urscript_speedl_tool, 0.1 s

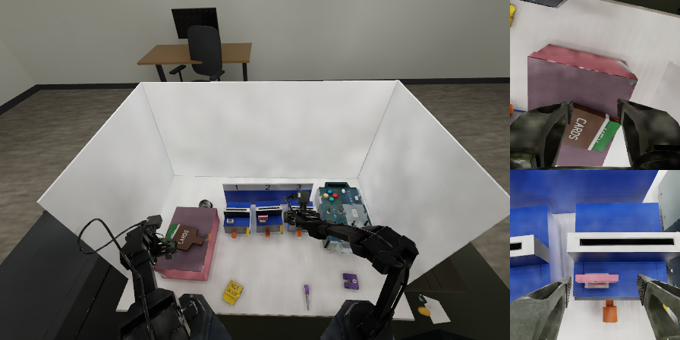R 176 870 542, 4 78 63, 100 0 -8, 63. L -361 783 314, -1 100 9, -99 1 -15, 50. Camera 1010, -2 72 69, 100 3 0

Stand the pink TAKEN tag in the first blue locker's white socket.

speedl(in_tool([0.000, 0.004, 0.001, 0.00, 0.00, 0.00]), a=5) # right
rq_move(12) # right
speedl(in_tool([0.000, 0.000, 0.000, 0.00, 0.00, 0.00]), a=5) # left
rq_move(65) # left
